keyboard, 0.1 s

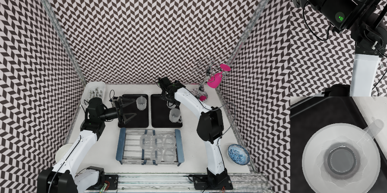R 177 749 585, 21 85 48, 89 2 -45, 91. L -63 586 400, 94 8 34, -1 -97 25, 91. Camera 887, 0 78 63, 100 0 0

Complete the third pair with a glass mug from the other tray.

R> d2 f7 w3
